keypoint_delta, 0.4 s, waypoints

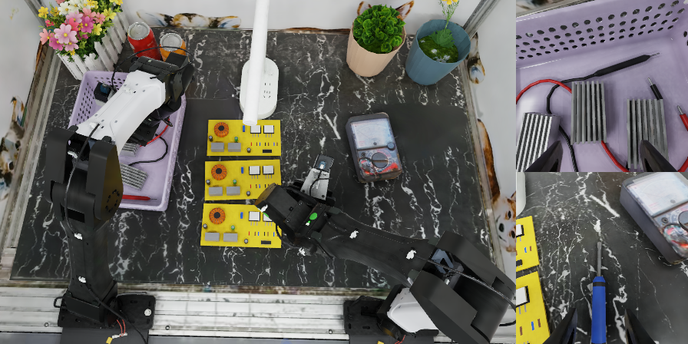R 138 831 276, 22 67 71, 95 2 -32, 42. L -283 808 413, -62 78 8, 24 9 97, 65. Camera 895, 2 94 35, 100 -2 0

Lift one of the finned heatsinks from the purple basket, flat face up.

R499507497513497502504493504 L500513499492505473503494481
